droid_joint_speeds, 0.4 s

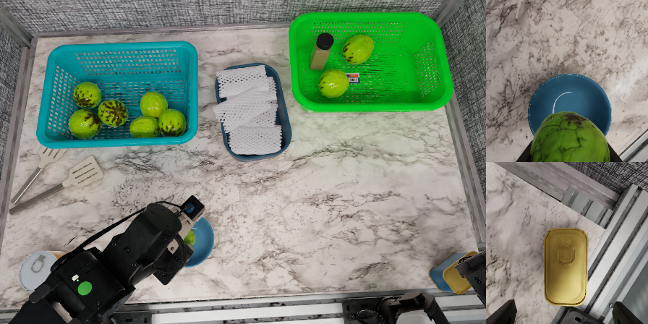R joints -67 42 37 -65 -2 -5, 68 -448 118, 17 -31 -94, -88 -47 -1, 80. L joints -45 64 46 -49 1 0, 176 127 123, 26 -28 -92, -71 -70 1, 50. Camera 143 5 750, 28 -2 -96, -5 -100 0

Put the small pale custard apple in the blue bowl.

[0.02, -0.06, -0.55, 0.62, 0.02, 0.02, 0.14, -0.01, 0.17, -0.36, 0.53, 0.00, -0.01, 0.55]
